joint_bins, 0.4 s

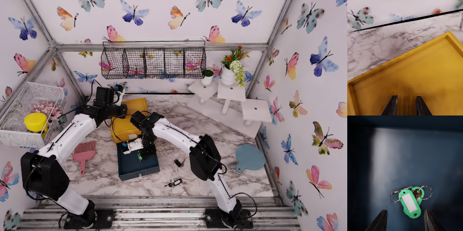R joints 52 126 116 -71 -16 -58, 258 81 124, -14 30 -94, 95 33 -3, 45. L joints -16 94 84 -34 0 0, 448 186 237, 70 -18 -69, -25 -97 -1, 21. Camera -117 -62 893, 62 0 -78, 0 -100 0

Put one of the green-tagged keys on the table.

128 128 128 128 128 127 134 128 128 128 128 128 128 59
